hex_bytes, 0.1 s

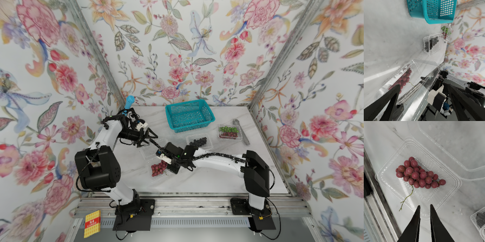R -65 705 253, -38 91 16, 40 1 92, 16. L -174 615 361, 79 61 7, 61 -79 6, 92. Camera 797, 0 77 64, 100 0 0

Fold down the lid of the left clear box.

78081A7827FB80B812AF57DD82981481D80880C071
